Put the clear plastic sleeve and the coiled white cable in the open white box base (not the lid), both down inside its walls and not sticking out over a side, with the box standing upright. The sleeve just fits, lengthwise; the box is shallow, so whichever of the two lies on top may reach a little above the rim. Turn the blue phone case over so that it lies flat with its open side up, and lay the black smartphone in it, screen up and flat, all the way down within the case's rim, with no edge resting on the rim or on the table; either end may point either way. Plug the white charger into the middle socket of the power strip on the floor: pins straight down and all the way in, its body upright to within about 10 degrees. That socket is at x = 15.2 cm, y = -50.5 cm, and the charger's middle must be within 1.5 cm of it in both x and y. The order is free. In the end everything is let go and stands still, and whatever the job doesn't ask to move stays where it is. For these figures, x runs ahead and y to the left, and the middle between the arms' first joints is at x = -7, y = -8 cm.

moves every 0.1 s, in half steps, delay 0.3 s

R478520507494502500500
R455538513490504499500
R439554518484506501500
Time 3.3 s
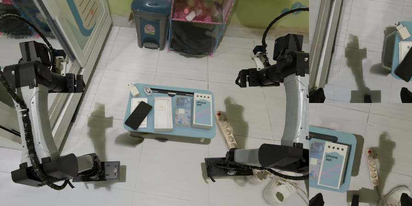C561 R593640353496590544600501506093 L418637347499588548600500502093

R459544517488510501500
R465542520490516499500
R459544519490516499500
R446552523486516499500
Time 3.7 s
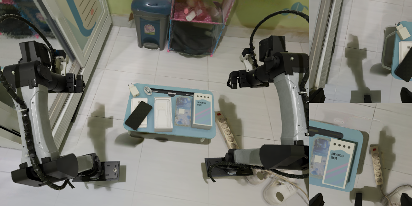C561 R585646354495592538600502509093 L418637347499588548600500502093

R461544520490514499500
R463546520488516499500
R459546517488516497500
R447552521486514497500
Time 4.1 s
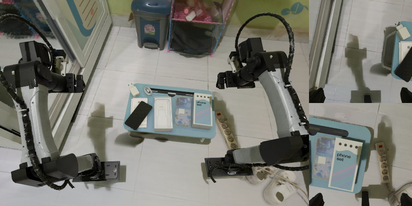C561 R577653357496595532600503505093 L418637347499588548600500502093

R459544515490512499500
R461544516490514499500
R457544515488514499500
R447554521486514497500
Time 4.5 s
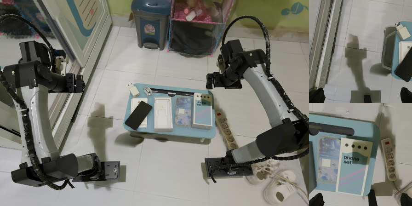C561 R568661360497597525600502502093 L418637347499588548600500502093

R455542517488510497500
R457536519492512499500
R454532523492512499500
R442542524490512499500
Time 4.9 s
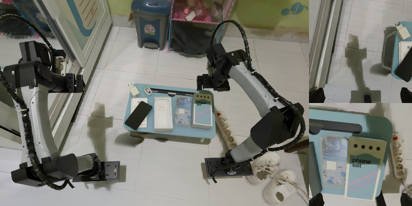C561 R560670361499599517600502498093 L418637347499588548600500502093

R453536517490510499500
R453538515488510499500
R451536517488512499500
R441542518486510501500
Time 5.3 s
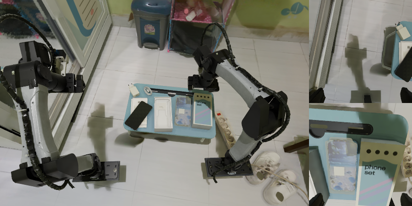C561 R551678365500599510600501494093 L418637347499588548600500502093

R452540505486508501500
R466540500488508501500
R478534499492508501500
R482534503494506502500
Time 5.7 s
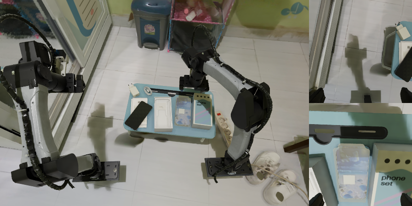C561 R544684369501600506600500491093 L418637347499588548600500502093

R482534501494504500500
R486532497494502500500
R488530493494502500500
R493528492492502499500
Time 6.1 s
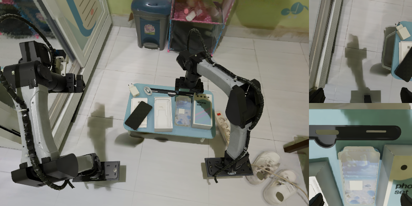C561 R541689370500600504599500488093 L418637347499588548600500502093

R493528492492502499500
R493530492490502497500
R493530490492502497500
R495524488492502497500
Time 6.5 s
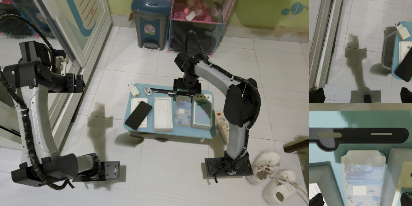C561 R539692371500600504599501488093 L418637347499588548600500502093

R499516488492502499500
R501512488492502499500
R501512488492500497500
R503512488492500497500
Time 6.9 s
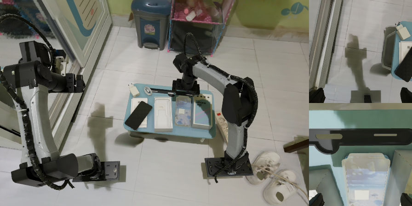C561 R538695371500600503599501487093 L418637347499588548600500502093

R503512488492502497500
R503510488494500498500
R503506490
R503502490
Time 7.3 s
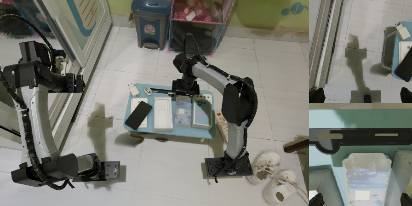C561 R537695371499600502599501487093 L418637347499588548600500502093

R503502492
R502502494
hold
hold
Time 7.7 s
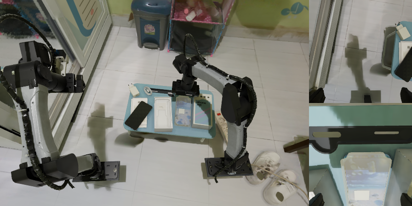C561 R538696370500600500599500487093 L418637347499588548600500502093

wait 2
R499518492
R497536486
R495532488
R494522498508500504500
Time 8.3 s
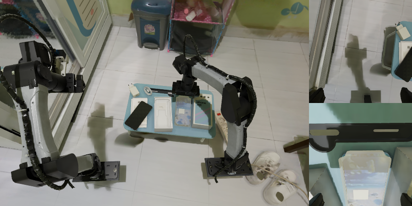C561 R538697369501600499599499487093 L418637347499588548600500502093

R496514504512502507500
R500512502510502505500
R498502504512502505500
R495488512514500507500
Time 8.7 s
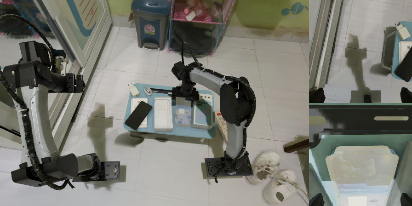C561 R539705364503600495599497488093 L418637347499588548600500502093

R495488512514500507500
R495488514512500505500
R495492512512500505500
R495494510510500505500
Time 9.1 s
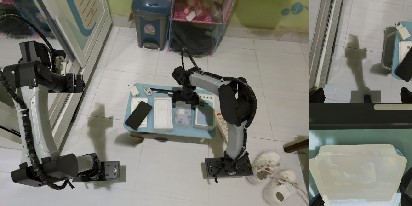C561 R539709362503600495599497488093 L418637347499588548600500502093

R497494510510500505500
R497492512510502505500
R495488514510502505500
R497484514510502503500
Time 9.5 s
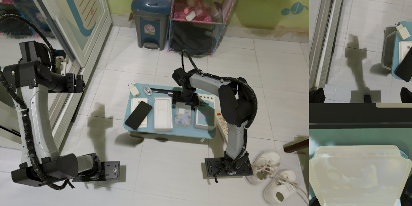C561 R539711361502600496599498488093 L418637347499588548600500502093

R497484514508502503500
R497484514508500503500
R497484514508500503500
R497484514508500503500
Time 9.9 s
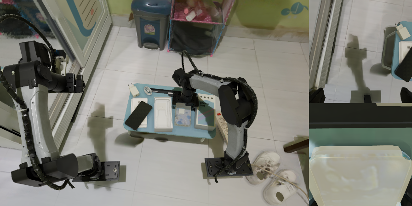C561 R539711361502600496599498488093 L418637347499588548600500502093

R497484514508500503500
R497486512508500503500
R499488510506500502500
R500492506
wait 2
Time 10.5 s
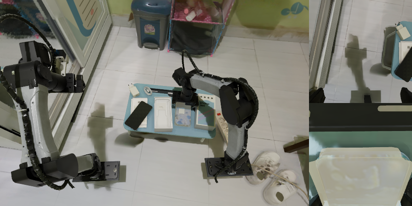C561 R539710362500600499599500487093 L418637347499588548600500502093

hold
R502500502500500498495
R502500500500500498495
R500500500500500500495
R500500500500500500495
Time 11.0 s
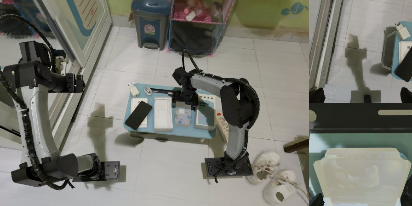C561 R539709363500600500599500487093 L418637347499588548600500502093

R500500500500500500495
hold
hold
hold
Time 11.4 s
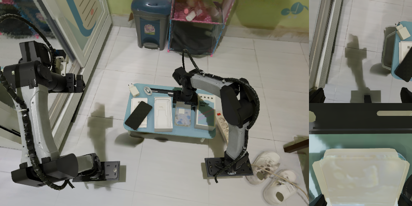C561 R539709363500600500599500487086 L418637347499588548600500502093

hold
R500476500
R500450500
R500452500
R500466498
R504488492
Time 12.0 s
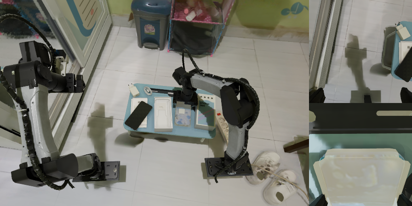C561 R539708363500600500599500487085 L418637347499588548600500502093

R505500490
R504500492
R502500494
R502502496
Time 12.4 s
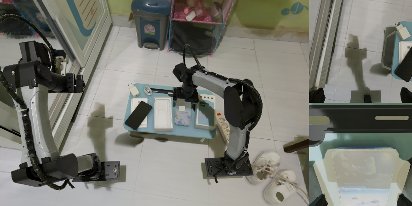C561 R538703364500600501599500487085 L418637347499588548600500502093

hold
hold
hold
R500462500500500500495
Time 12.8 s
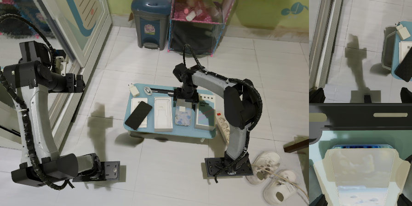C561 R539703363500600500599500487085 L418637347499588548600500502093

R500422500500500500495
R470418494500496500495
R445434482500494500509
R448468471496494498500
R442496466492492497500
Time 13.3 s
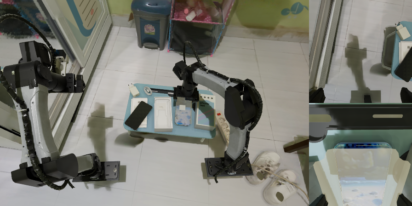C561 R538697364500600501599500488084 L418637347499588548600500502093

R442514472492496496500
R439524480492496496500
R455528485492498496500
R461526485494498496500
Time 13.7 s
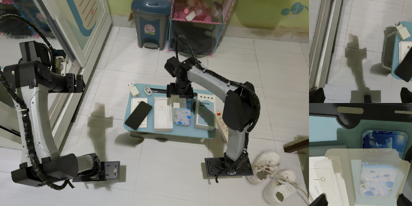C561 R528689361498600503600502494084 L418637347499588548600500502093

R467522490
R466520492496500498500
R470522494
R474524492494498498500
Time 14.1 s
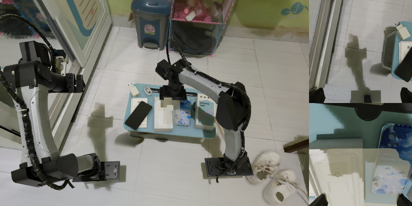C561 R520690359499600502600501497084 L418637347499588548600500502093

R476524492494500498500
R478522493
R478522493494500498500
R476522492
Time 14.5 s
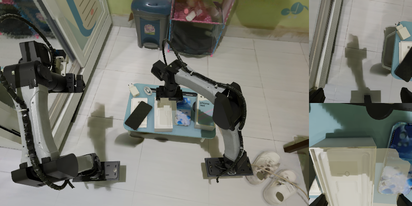C561 R516690358499600502600501498084 L418637347499588548600500502093

R482522493494498498500
R488522493
R492522496
R494522498
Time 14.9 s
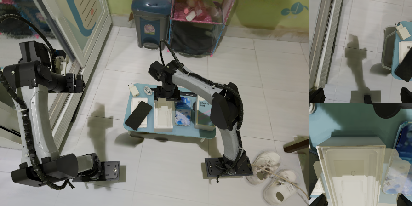C561 R513690358499600502600501499084 L418637347499588548600500502093

R494522498
R494522498
R494518498
R494510498
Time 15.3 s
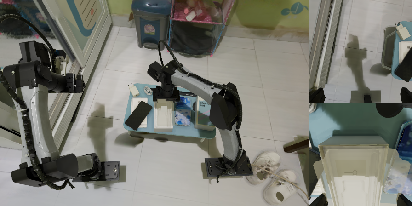C561 R512691357499600502600501499084 L418637347499588548600500502093

R496502498
R496498498
hold
hold
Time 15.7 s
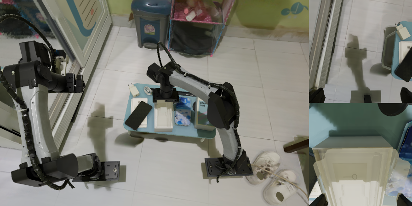C561 R512694357500600500600500499084 L418637347499588548600500502093

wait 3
R496506500
R492512497
R490516495
R490520495
R494522496
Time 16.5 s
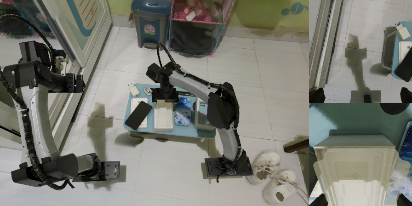C561 R511694357500600499600500499084 L418637347499588548600500502093

R498528496
R502534496
R502532496
R502526496
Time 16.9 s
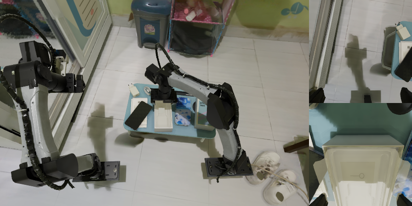C561 R509694357498600501600502499084 L418637347499588548600500502093

R502520498
R504518496
R506518496
R506516494
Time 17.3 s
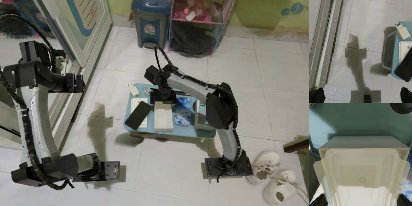C561 R509696357499600501600501499084 L418637347499588548600500502093

R504512496
R502508498
R500504500
hold
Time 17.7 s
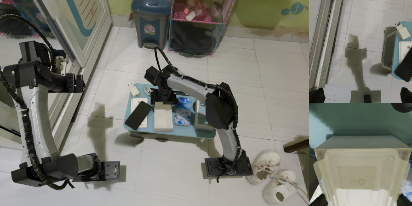C561 R510697356499600500600501499084 L418637347499588548600500502093

hold
hold
hold
R500500500502500500514 L523516512498496500463
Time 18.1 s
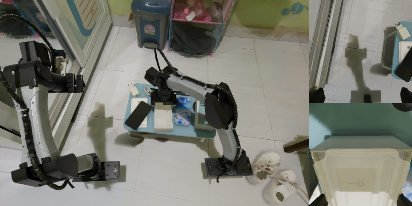C561 R510698356500600499600500499084 L418637347499588548600500502093

R500500500502500500510 L545532525496492498463
R500498500502500500506 L562544534494488498481
R504498500 L540532529496484498500
R502478500 L536530534498480500500
R502456502 L540534537498478500500
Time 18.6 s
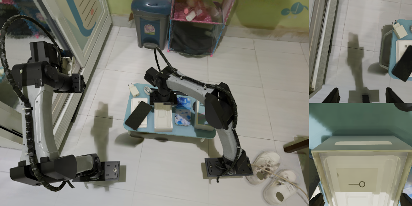C561 R509699356500600500600500499093 L426641349501589546600499500057

R502436502 L551544541496478500500
R500440502 L538536532496480500500
R522450503500502498500 L536536534496478500500
R542458503498504496500 L540536535498478500500
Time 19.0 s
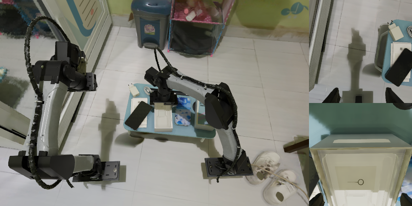C561 R509697356500600499600500499093 L433646353499590543600499504057

R554452509500504496500 L554544539496480500500
R545450513 L540536531496482500500
R559454520506506498500 L538536532496480500500
R571462521506506498500 L542534533498480500500
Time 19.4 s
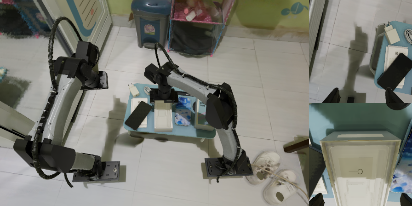C561 R511692356501600498600499499093 L441652358497592540599499510057

R587472522506506496500 L556540538498480500500
R573476521506504496500 L546526533500484500500
R567480524508504499500 L544522537500482498500
R562484526508502499500 L546520539502480498500
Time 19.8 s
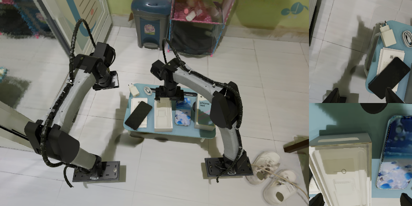C561 R519690357503600497600497494093 L450660363495593535599499516057

R574490527508504499500 L555530544500480500500
R560484526510502499500 L546528531498484500500
R541498521510500501500 L544530531498484500500
R523512517512496503500 L544526533498482500500
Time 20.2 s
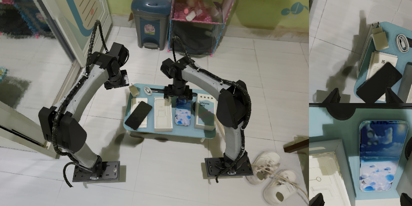C561 R529691359505600495599494489093 L459666368494594533598499522057

R519530515510496503500 L556532540498482502500
R515520517510498503500 L544530529498486502500
R509498523512498503500 L543534525494484502500
R505484522512498503500 L542532527494482502500
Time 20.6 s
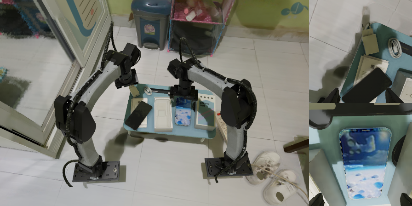C561 R536695360507600495599493487093 L467671373493595530596498528057

R507482518510498503500 L554536535494482502500
R507482514508498501500 L541536519492486503500
R509482513508498501500 L537544512490486505500
R507482510506498500500 L537544512490486505500
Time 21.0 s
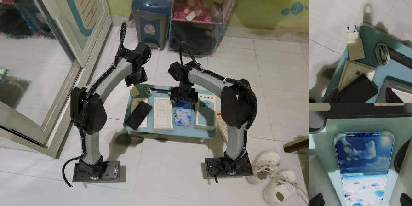C561 R536699361506600496599493487093 L478678381494596529594496534057

R505484508506498502500 L543548519492486503500
R502488504 L533546510490488505500
R500494502 L514550497490490507500
L501544492492492505500
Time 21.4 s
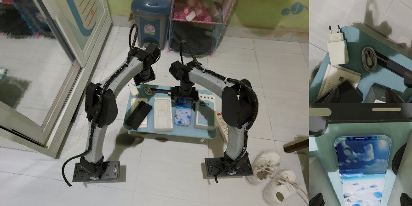C561 R537698362506600498599494487093 L486683385493596526592496538057

L495544490494494506500
L497546492496496506500
L500540494498496504500
L500534496
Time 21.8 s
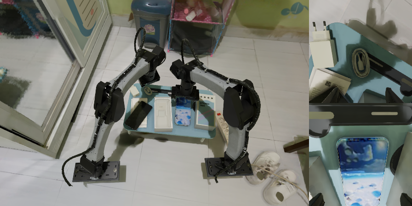C561 R538696363505600500599495488093 L490690387492597523591498541057

L500530496
L500528496
L500528496
L498530494496498506500
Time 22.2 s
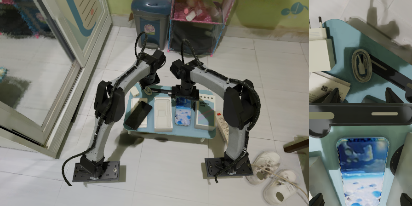C561 R537696363505600500599495488093 L490695387491597523591498542057

L497530492494498506500
L495526490494498506500
L495522490494498506500
L495520490494498506500
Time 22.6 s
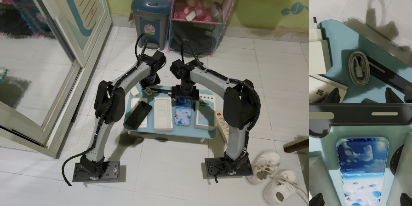C561 R537696363505600500599495488093 L491697387492597524590497543057

L493520488494498506500
L495518490494500506500
L495516490494500506500
L495512490496500506500
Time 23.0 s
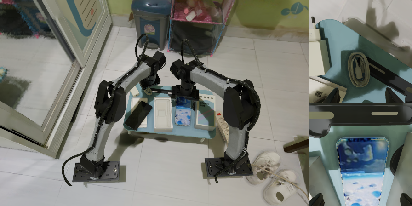C561 R538696363505600500599495488093 L491698387492597524590497543057

L495504492
L496498496
L494498498
L494496500
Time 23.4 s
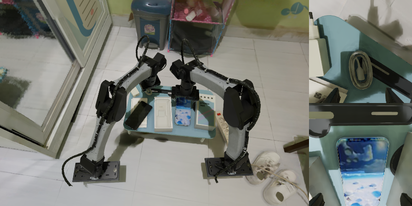C561 R538696363505600500599495488093 L491700386491597521590499543057

L496496502
L498498502
hold
hold
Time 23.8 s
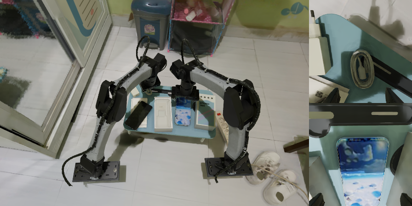C561 R538696363505600500599495488093 L490700386489597521590501543057

hold
R502522502 L497516508
R504542506 L497532514
R504540506 L497532514
R501540512 L501534514
R499542514 L501532514
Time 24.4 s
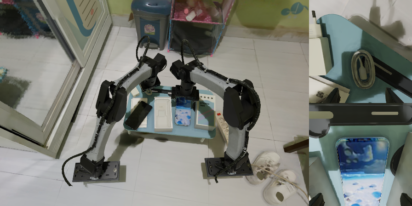C561 R538698362505600500599495488093 L490701386489597521590501543057

R499544514 L499528514
R501542512 L499528512500502498500
R499532510 L497522512
R499528508 L497522510
